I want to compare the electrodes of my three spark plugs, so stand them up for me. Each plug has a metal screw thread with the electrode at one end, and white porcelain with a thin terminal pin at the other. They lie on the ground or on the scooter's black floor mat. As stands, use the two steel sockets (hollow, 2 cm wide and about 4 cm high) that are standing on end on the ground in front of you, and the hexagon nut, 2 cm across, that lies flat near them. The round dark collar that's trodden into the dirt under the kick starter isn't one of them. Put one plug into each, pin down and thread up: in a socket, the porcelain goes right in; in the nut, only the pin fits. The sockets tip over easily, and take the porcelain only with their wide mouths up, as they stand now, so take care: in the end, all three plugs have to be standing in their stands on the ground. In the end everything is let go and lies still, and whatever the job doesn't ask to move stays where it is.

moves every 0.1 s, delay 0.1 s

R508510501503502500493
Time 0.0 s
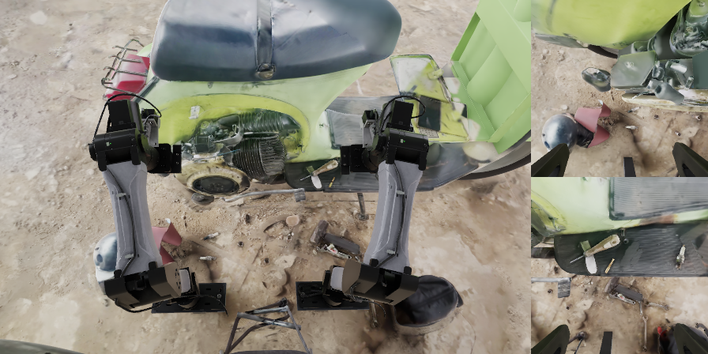C559 R562665362500589545600499503092 L433665358498588547600499506092

R516520501505504499493
R524527501509505499486
R527522504515504498489
R526515508518503498494
R525514512520502497490
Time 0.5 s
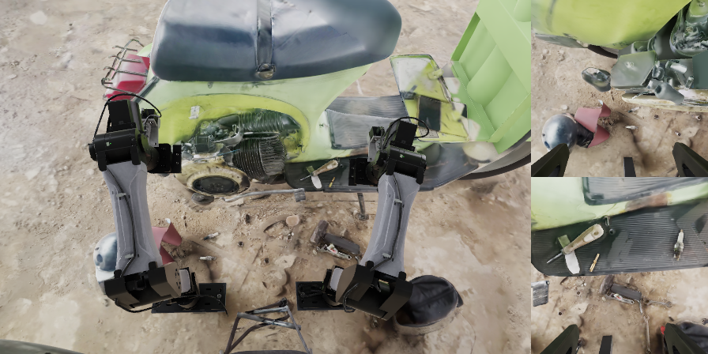C559 R570679360503589546600500493076 L433665358498588547600499506092

R526515514520501496490
R527517513520501495494
R520506514517500495500
R520504515518500494490
R523505515519500494490
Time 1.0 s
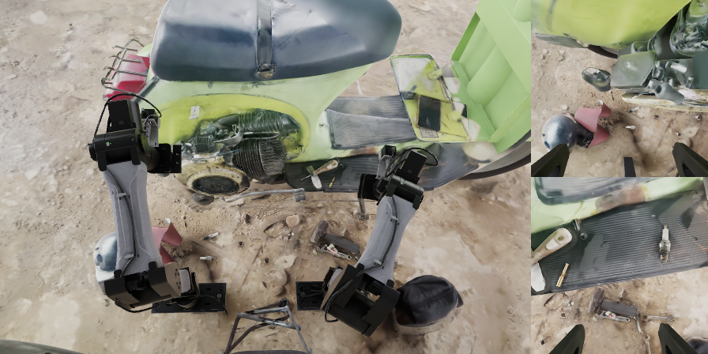C559 R580693360508582557599501485064 L433665358498588547600499506092

R528514511520502495495
R522506511516500495500
R523501518518500493490
R527498523519500492490
R532507522518502493494
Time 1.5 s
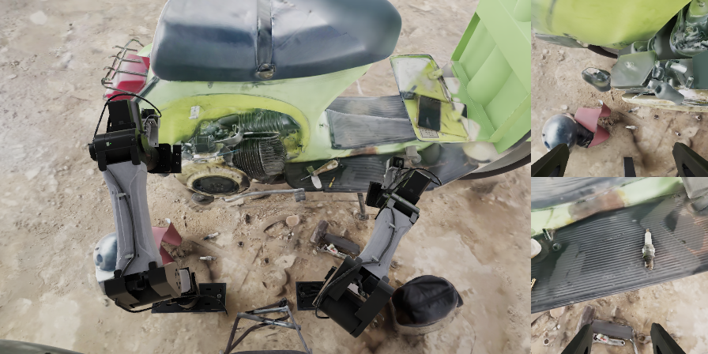C559 R588702362513573567598502479050 L433665358498588547600499506092

R527504519515501495500
R523498523512500495500
R521492525511500495500
R519494524509500496500
R516494521507500497500
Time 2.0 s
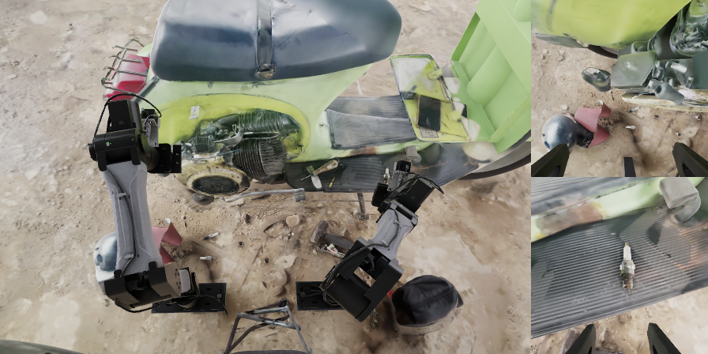C559 R597709368518566573597501476047 L433665358498588547600499506092

R514492519506500497500
R511491518506500497500
R510490517506500497500
R510488517506501497500
R509489517505500497500
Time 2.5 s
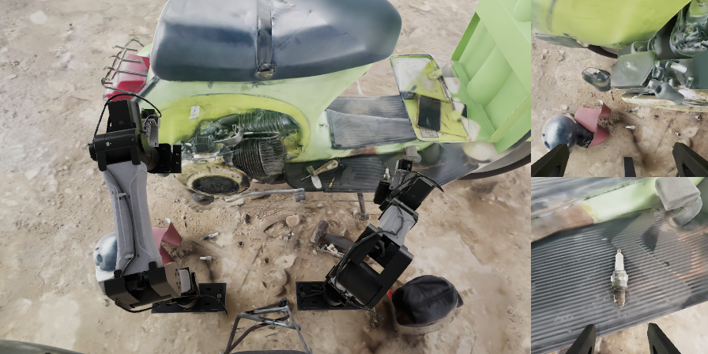C559 R600712371518565574597501475047 L433665358498588547600499506092

R508490517505500498500
R508489516505500497500
R507486514505500497500
R506484513505500497500
R506484512504500497500
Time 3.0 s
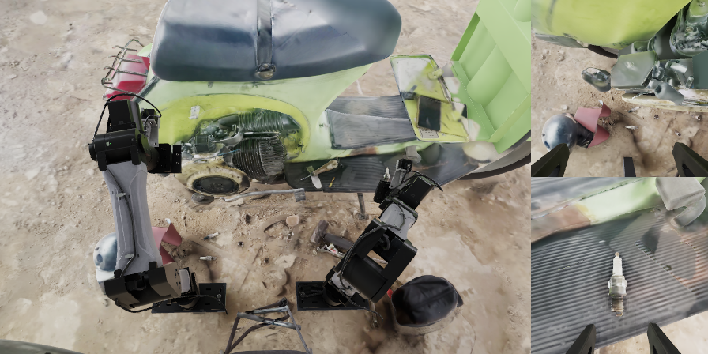C559 R600714373518565574597502475047 L433665358498588547600499506092

R506485512504500497500
R506485511504500497500
R505488509503500497500
R503493505
R502497502
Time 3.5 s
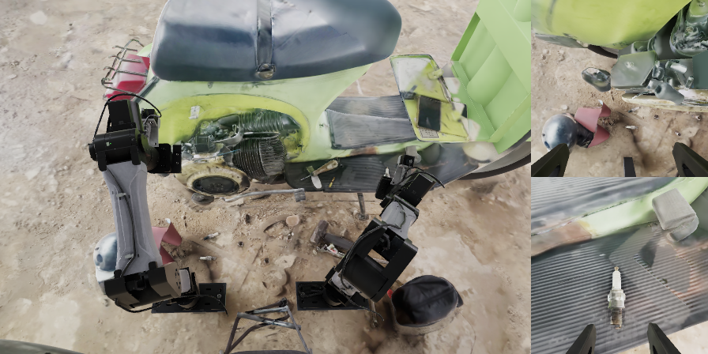C559 R601710375519562576597501475047 L433665358498588547600499506092

hold
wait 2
R501502504
R501505508
R502508512500500500492
R502509512500501500492
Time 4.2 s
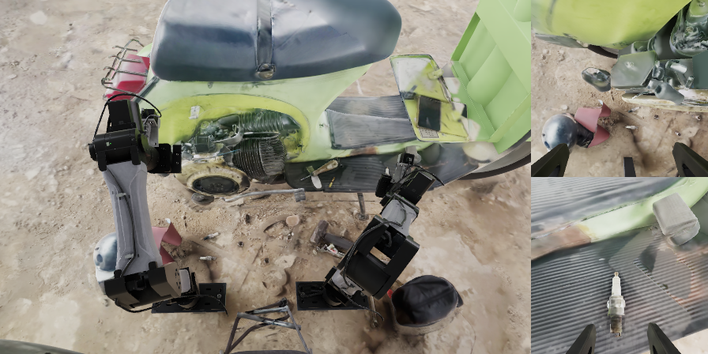C559 R602711377519562576597500475045 L433665358498588547600499506092

R502505510
R502503508
R503502507
R503503506
R502505505
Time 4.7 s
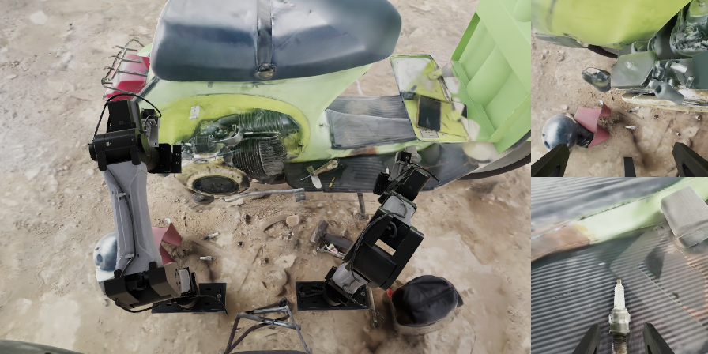C559 R602714381519562576597501475039 L433665358498588547600499506092

R501506503
R500505502
R499506501
R498506499500499500494
R497507498500499501494
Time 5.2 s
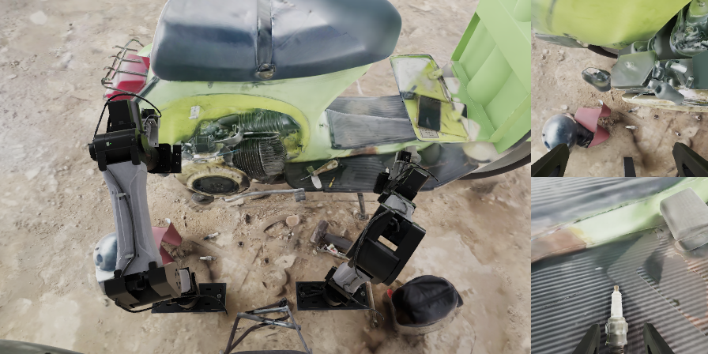C559 R603715382520561577597500474037 L433665358498588547600499506092

R497507497499499501464
R497507497499500501466
R497508496499500501482
R497508496499500501482
R497508496499500501482
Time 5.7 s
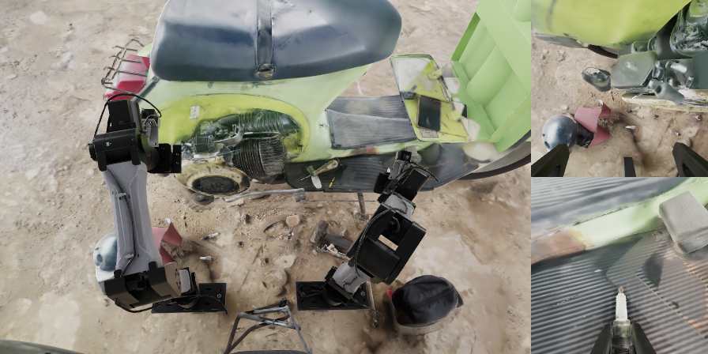C559 R603715383521560577597500474019 L433665358498588547600499506092

R496507496
R496507496
R496507496498500502490
R496507496497500502490
R496507496497500502490
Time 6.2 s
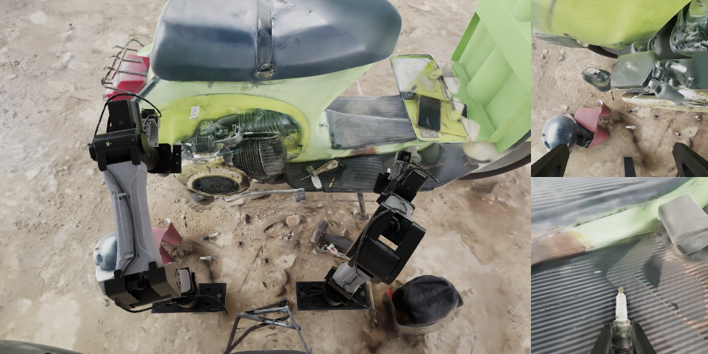C559 R603715383521559578597499474019 L433665358498588547600499506092

R496507496497500502490
R496507496497500502490
R496507496497500502490
R496507496497500502490
R496507496497499502490
R496507496497499502490
R496506497
R497505497
R497505497
R497505497
R497505497
R497499495
R496492493
R494486486
R494479482
R494475480
R494472481502497496490
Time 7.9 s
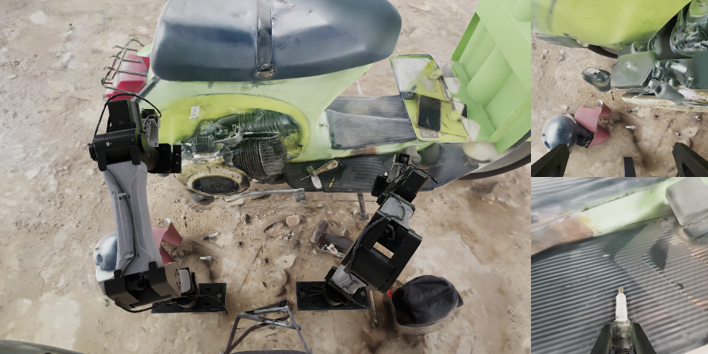C559 R599715377518565574597502474019 L433665358498588547600499506092

R496470485502495491490
R497469489503492487490
R494469491502487483490
R491469491502484480490
R488471490501481477490
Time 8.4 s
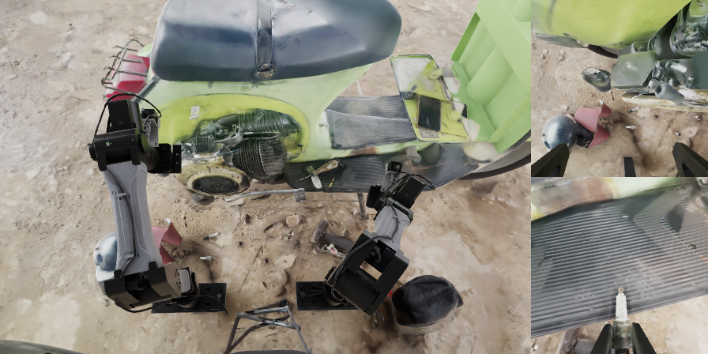C559 R592715367514572567598498482019 L433665358498588547600499506092

R485473489500480476490
R484476489500479475490
R483478490500478474490
R484481491499478474490
R485482493499478474490
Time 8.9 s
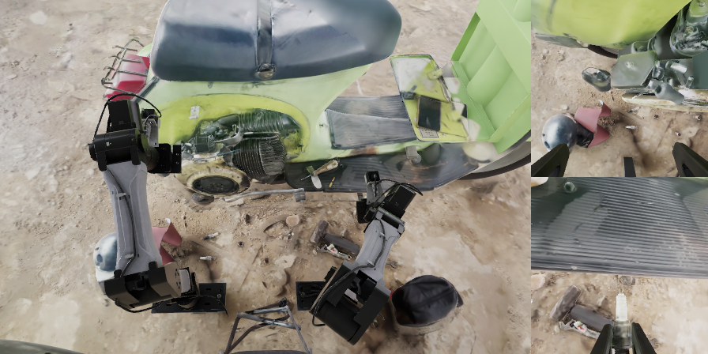C559 R581715356510577563598481508019 L433665358498588547600499506092

R485485495500478474490
R486487495500478474490
R487489496500478475490
R488489498500479475490
R489491501500479476490
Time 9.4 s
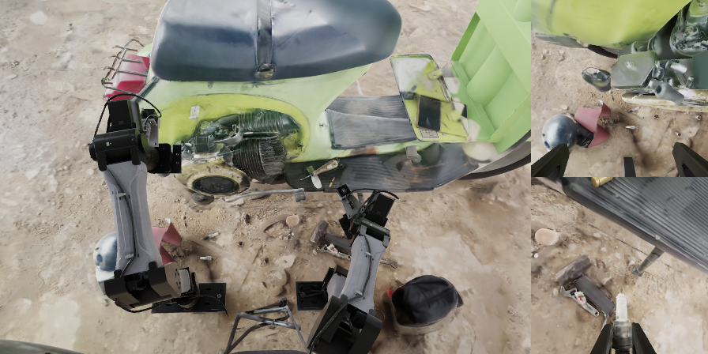C559 R569720347508583556585465540019 L433665358498588547600499506092

R489493502501479477490
R490494504501480478490
R490495506501481479490
R489495510501481480490
R490497512501482481490
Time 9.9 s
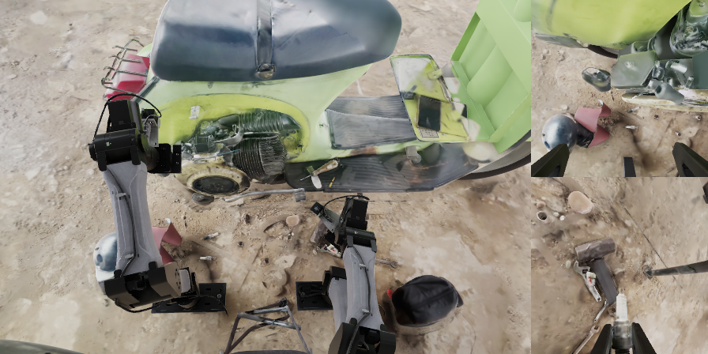C559 R559727340509588547559458569019 L432665358498588547600499506092

R490498515501483482490
R489501517501484482490
R487503520500484483490
R485503524501485483490
R482503530503486484490
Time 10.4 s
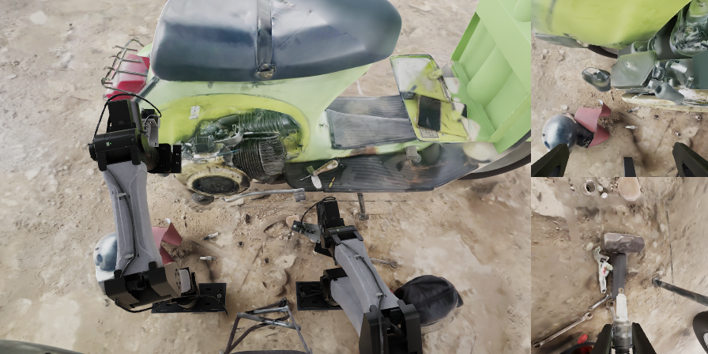C559 R551735335515593533526464589019 L432665358498588547600499506092

R478503535505487485490
R475503540507489487490
R471503545508490489490
R465503551510490490490
R461505553510489491490
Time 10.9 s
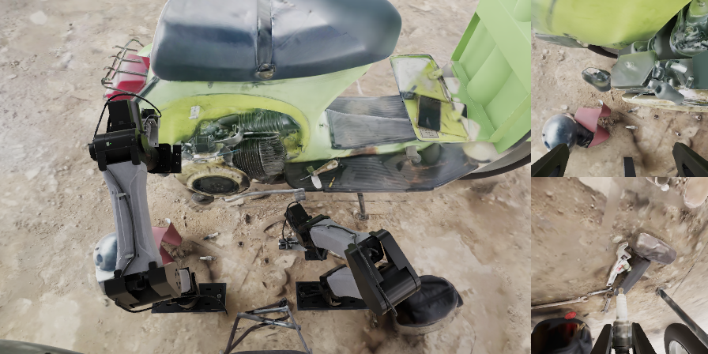C559 R546746332533592520494482598019 L432665358498588547600499506092

R459508550508488491490
R459511547506488491490
R459512545505488492490
R462512542504489493490
R468508537505491496490
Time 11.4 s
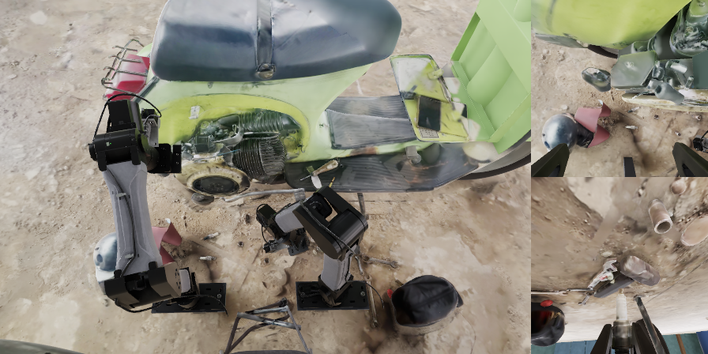C559 R534755340547586519471495595019 L432665358498588547600499506092

R473507532504492496490
R478506527502492496490
R480507524501492496490
R483504522502493497490
R486503520503495498490
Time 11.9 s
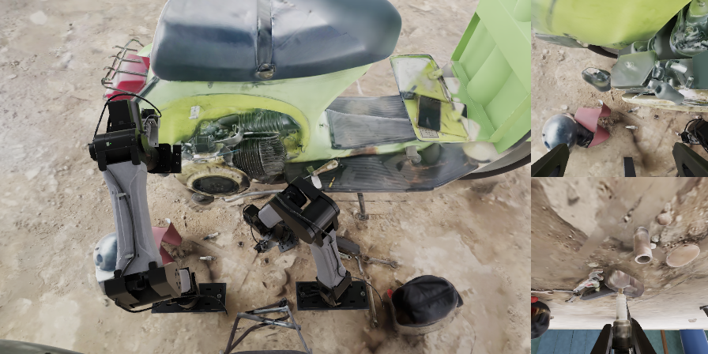C559 R528759343551583520464500593019 L432665358498588547600499506092

R487503519504496500490
R488504519505497500490
R487505519505497501490
R486507521506497502490
R485505522507497503490
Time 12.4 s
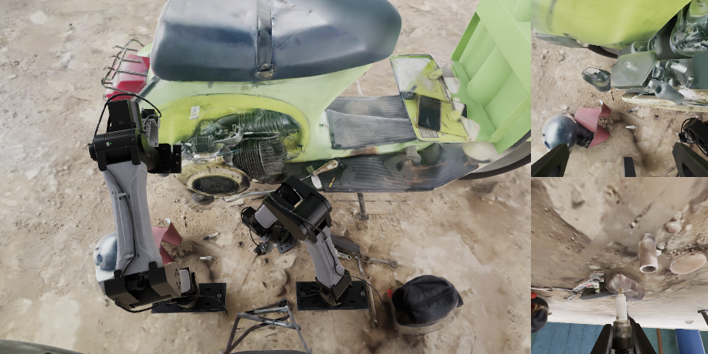C559 R529762343554582519462504592019 L432665358498588547600499506092

R484502523507497503490
R483500524508498504490
R483500524508498504490
R484500523508498504490
R484500523507498504490
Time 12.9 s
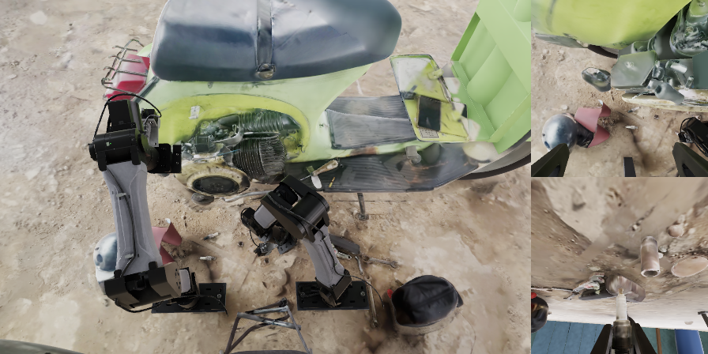C559 R528762343555582519461505592019 L432665358498588547600499506092

R486500520507498503490
R491500513505499502490
R497500506
hold
hold
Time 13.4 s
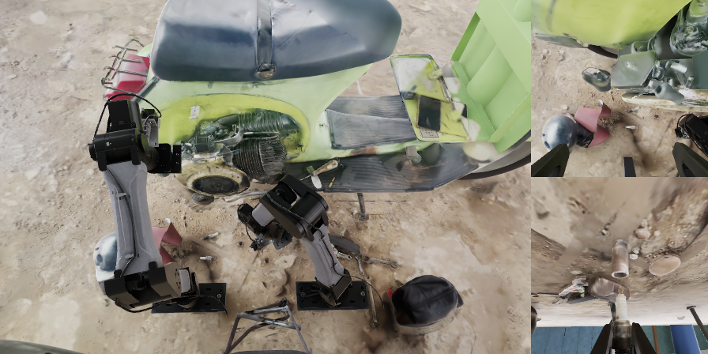C559 R524762348552582525459498591019 L432665358498588547600499506092

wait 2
R499503500500499501490
R497506500
R497507500
R498507499
R497506500
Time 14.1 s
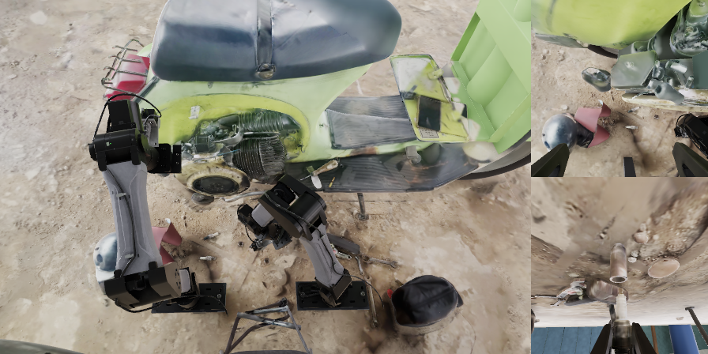C559 R524764349552582525459498591019 L432665358498588547600499506092

R498505500
R499504499
R500502498
R500501498
R501501497
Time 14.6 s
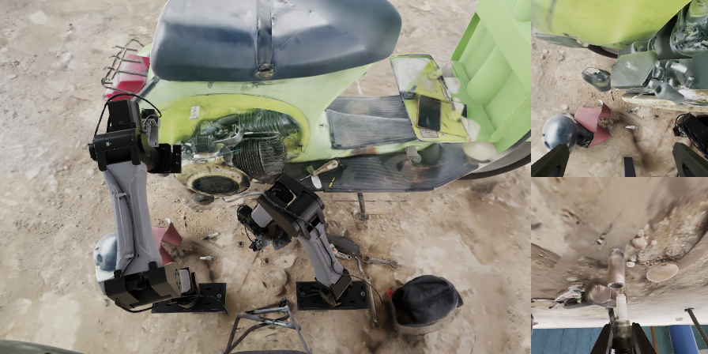C559 R524765349551582526459497591019 L432665358498588547600499506092

R501501497
R501501497
R501501497
R502501497
R502501497
R502501497
R502501497
R501501497
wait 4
R500501499
R500502499
R500503500
R500504500
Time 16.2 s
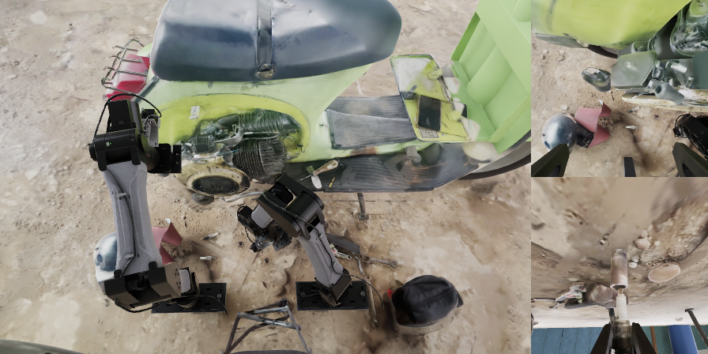C559 R524766348551582526458497591019 L432665358498588547600499506092

R500504500
R500504500
R499504501
R499504501
R499504501
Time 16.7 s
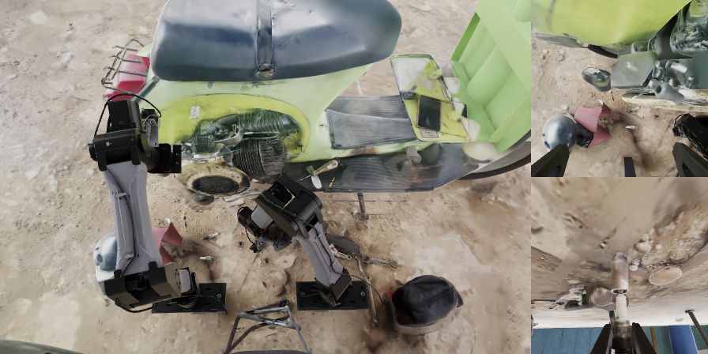C559 R524767348551582526458497591019 L432665358498588547600499506092

R499504501
R498504501
R498504501
R498504501
R497504500
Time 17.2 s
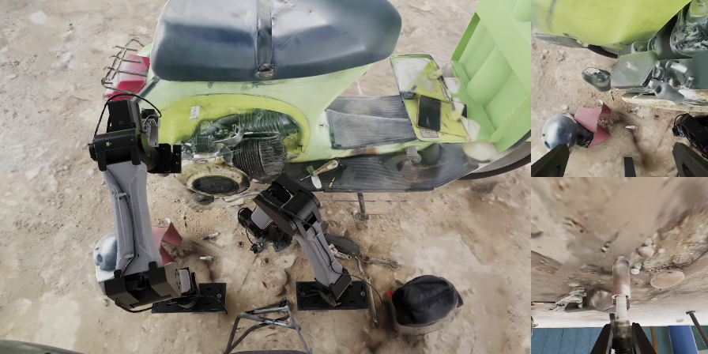C559 R524768348551582526458498591019 L432665358498588547600499506092

R497505500500499501490
R497505500
R497505500
R498505500
R498505499
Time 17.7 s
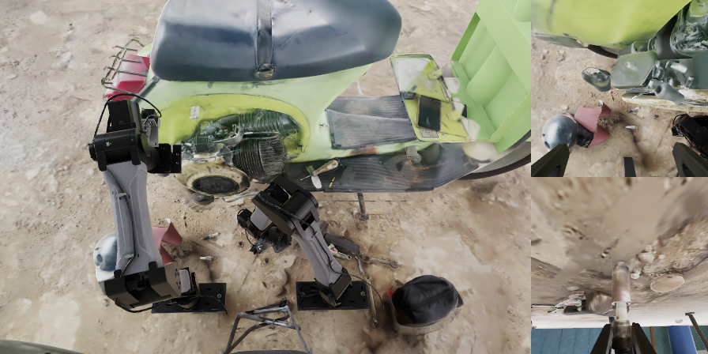C559 R524770348551582526458497591019 L432665358498588547600499506092

R498504500
R499504500
R499504500
R499505500
R499506500
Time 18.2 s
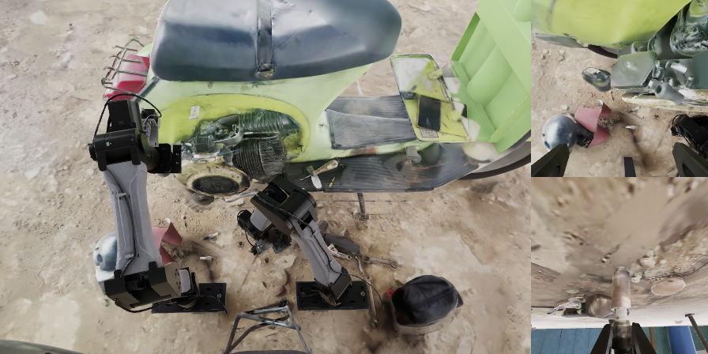C559 R524771348551582526457497590019 L432665358498588547600499506092

R499506500
R499505500
R498505500
R499505500
R499505500
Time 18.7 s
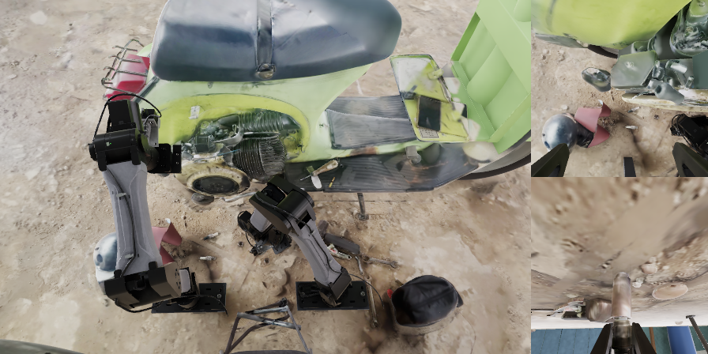C559 R524773347551582526457497590019 L432665358498588547600499506092

R498505500
R498505500
R500500500500500500490
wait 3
R500500500500500500537
R500500500500500500537
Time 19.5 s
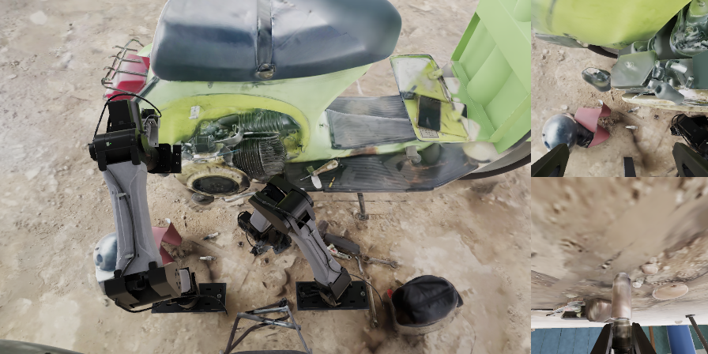C559 R524773348552581527457497590023 L432665358498588547600499506092

R500500500500500500528
hold
hold
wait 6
R495489498500500500496
R490477495
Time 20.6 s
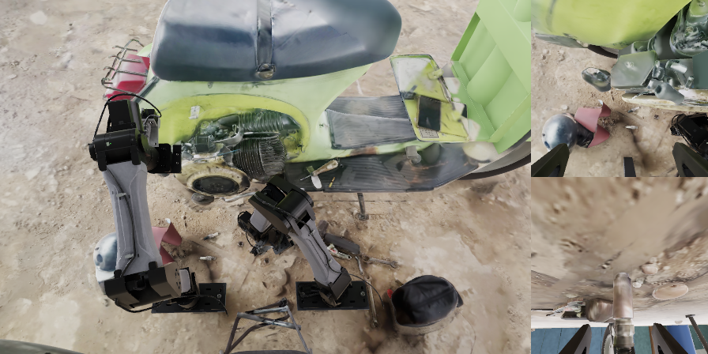C559 R524773348551581527457497590054 L432665358498588547600499506092

R479470494499501504500
R469464495499504509500
R459474500499507517500
R455486501497509522500
R454498499496510524500
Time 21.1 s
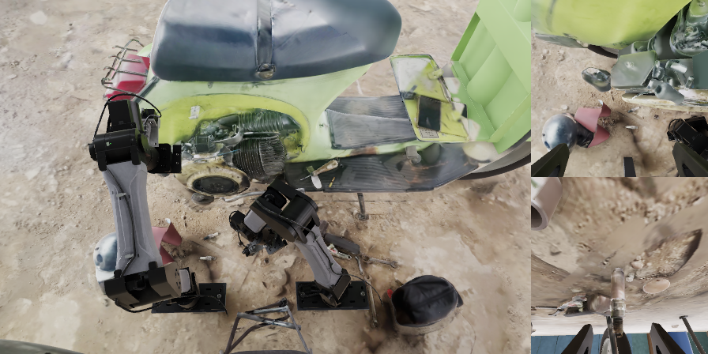C559 R514766345543587524457496590052 L432665358498588547600499506092

R452502499496509526500
R446504501498509530500
R441505504500508532500
R440505505501508534500
R441506503501508534500
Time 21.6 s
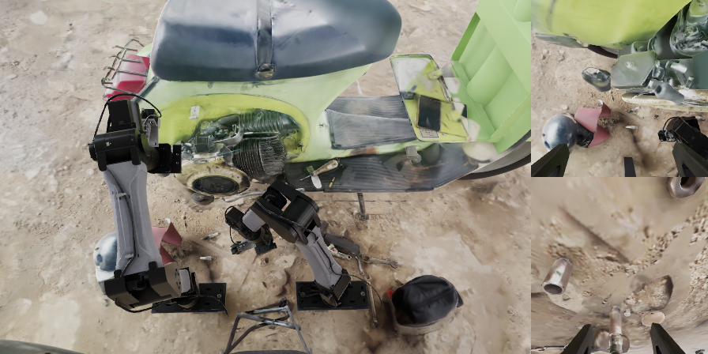C559 R501771342520597515467492594052 L432665358498588547600499506092

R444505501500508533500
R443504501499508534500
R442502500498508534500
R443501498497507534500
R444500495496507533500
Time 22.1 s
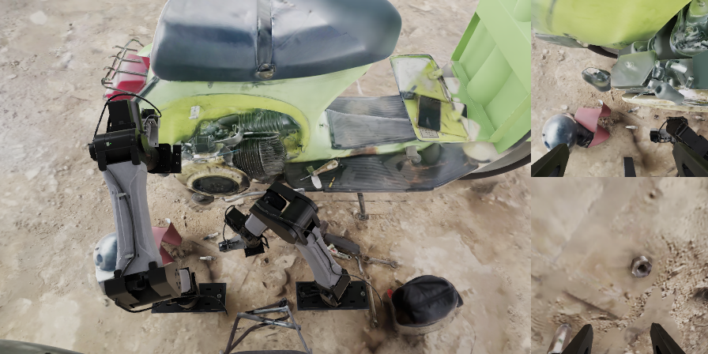C559 R488774340492599512476487596052 L432665358498588547600499506092

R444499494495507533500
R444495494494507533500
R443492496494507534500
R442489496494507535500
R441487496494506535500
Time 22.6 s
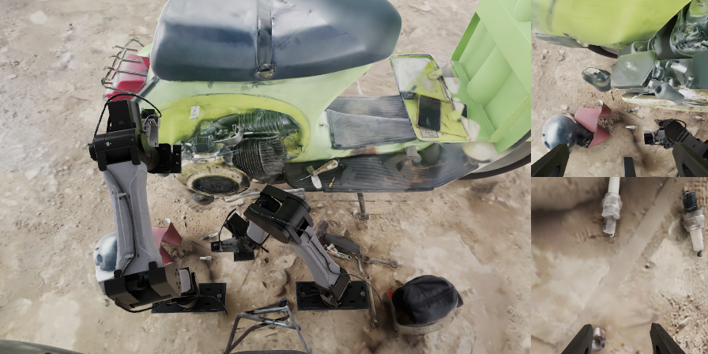C559 R474777335463593505487489599052 L432665358498588547600499506092

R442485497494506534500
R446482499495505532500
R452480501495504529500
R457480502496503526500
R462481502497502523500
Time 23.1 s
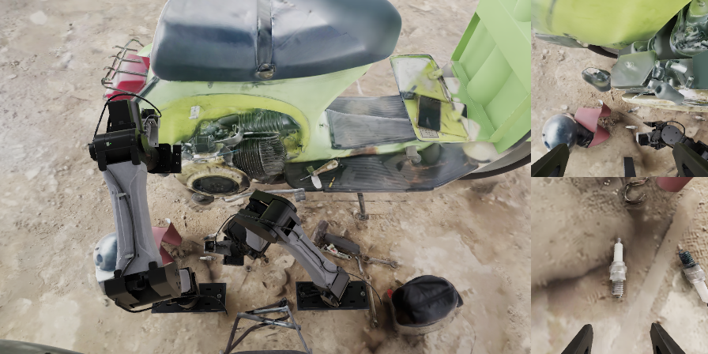C559 R461778331440580501496496600052 L432665358498588547600499506092

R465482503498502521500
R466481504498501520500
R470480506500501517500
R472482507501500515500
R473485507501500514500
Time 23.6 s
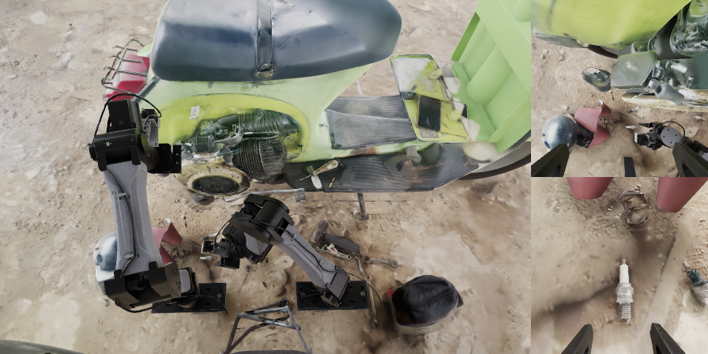C559 R457778329431573499499500600052 L432665358498588547600499506092

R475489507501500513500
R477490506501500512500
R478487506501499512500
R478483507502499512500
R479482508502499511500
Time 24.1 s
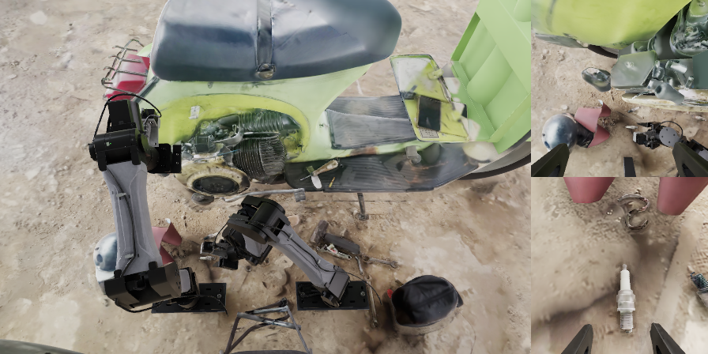C559 R455780329429570499500501600052 L432665358498588547600499506092

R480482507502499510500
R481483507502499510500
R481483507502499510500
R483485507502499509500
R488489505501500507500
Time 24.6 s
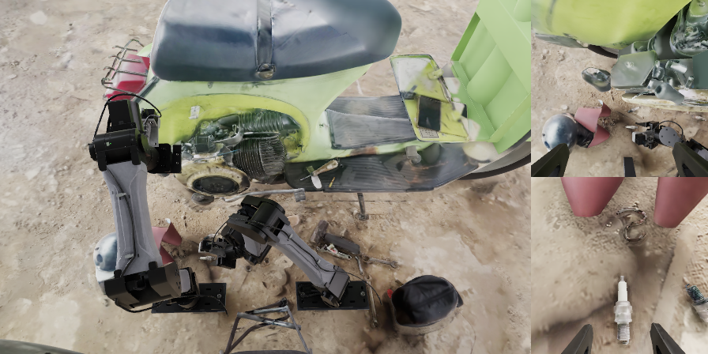C559 R452778330426567499499501600052 L432665358498588547600499506092

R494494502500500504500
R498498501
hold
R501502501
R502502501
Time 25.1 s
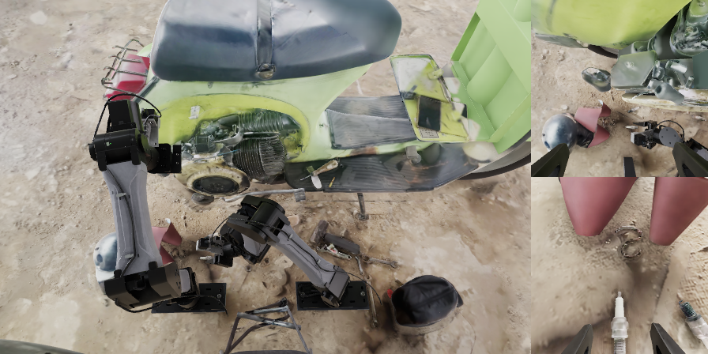C559 R449775330422563499499500600052 L432665358498588547600499506092

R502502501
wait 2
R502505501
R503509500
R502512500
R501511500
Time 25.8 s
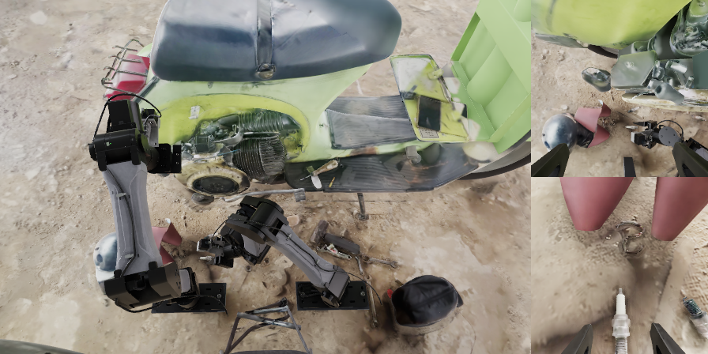C559 R450778330423564498499501600052 L432665358498588547600499506092

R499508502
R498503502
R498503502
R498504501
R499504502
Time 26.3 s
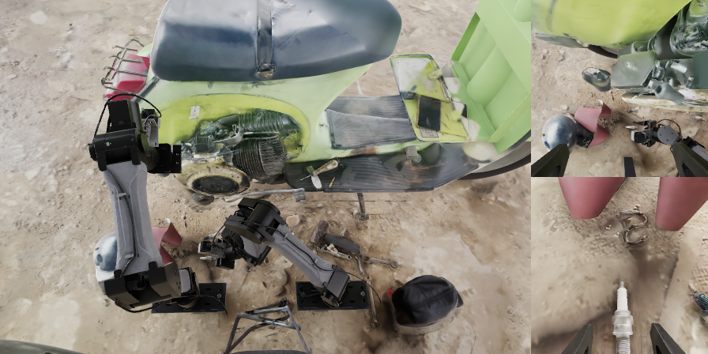C559 R450781330423564498499501600052 L432665358498588547600499506092

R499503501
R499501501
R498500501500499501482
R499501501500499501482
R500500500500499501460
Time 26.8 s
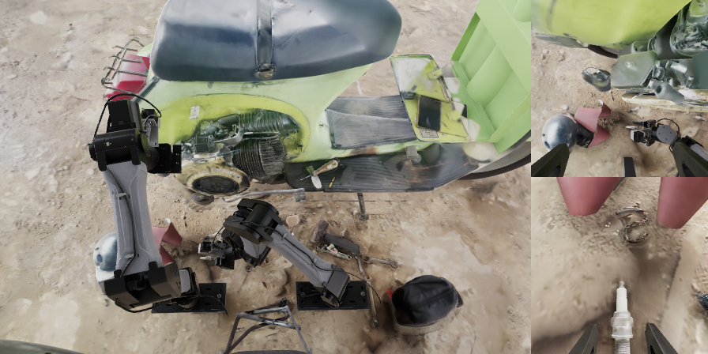C559 R450783330423563498498501600039 L432665358498588547600499506092

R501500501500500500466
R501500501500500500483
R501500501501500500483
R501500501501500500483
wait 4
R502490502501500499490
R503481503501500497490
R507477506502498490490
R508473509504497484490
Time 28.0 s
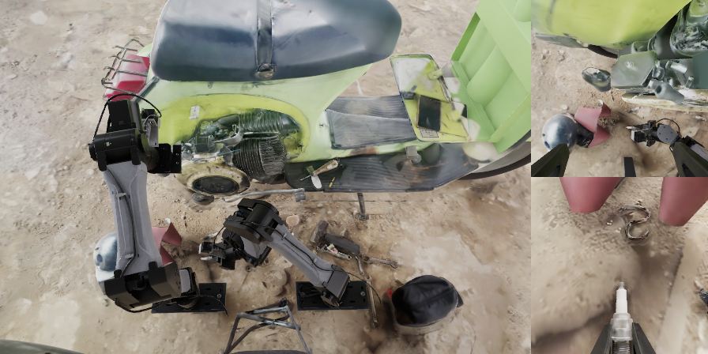C559 R451782329424565497498502600018 L432665358498588547600499506092

R509474513506496479490
R517483512506496474490
R522493511505496470490
R526496510504495468490
R527494509504495468490
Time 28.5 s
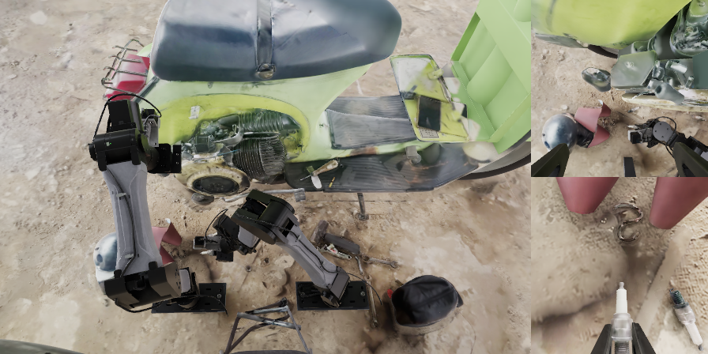C559 R452775333439579498493497600018 L432665358498588547600499506092

R528490509504495468490
R529487508504494468490
R529484507504493468490
R530482506504493467490
R532480505504493467490
